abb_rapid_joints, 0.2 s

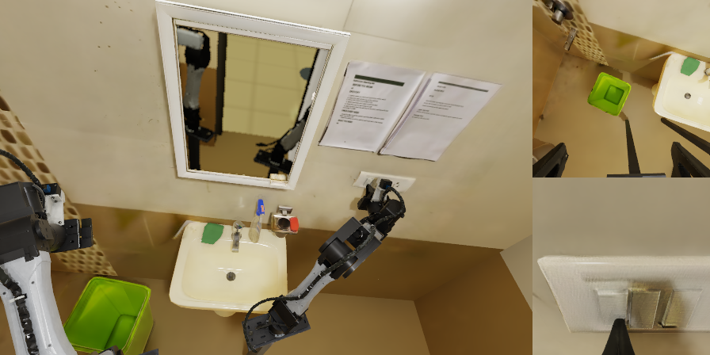R joints -69 113 71 36 -48 -5, 311 -677 418, 94 -34 -8, -34 -94 0, 0. L joints 12 76 99 -83 6 12, 275 269 519, 50 0 -86, -3 -100 -2, 93. Camera -146 18 1177, 57 -32 -75, -31 -94 16
T_ROB_R: MoveAbsJ [-68.6,113.5,70.6,35.9,-48.3,-5.3], vmax, fine, tool0;
T_ROB_R: g_MoveTo 0.0;
T_ROB_L: MoveAbsJ [11.7,76.0,98.9,-83.3,5.7,12.2], vmax, fine, tool0;
T_ROB_L: g_MoveTo 93.2;

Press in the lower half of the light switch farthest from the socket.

T_ROB_R: MoveAbsJ [-69.0,113.4,69.4,35.5,-48.7,-5.7], vmax, fine, tool0;
